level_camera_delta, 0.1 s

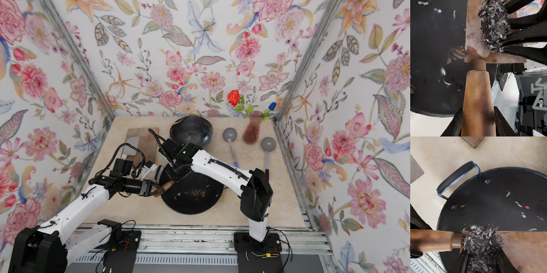R -120 710 365, -28 94 21, 71 5 71, 30. L -189 735 298, 88 47 4, 45 -81 -37, 33. Camera 875, 1 77 64, 100 -1 0

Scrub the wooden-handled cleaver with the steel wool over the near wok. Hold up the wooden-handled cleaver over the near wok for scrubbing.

R514501508500501499470 L496496497501499499467
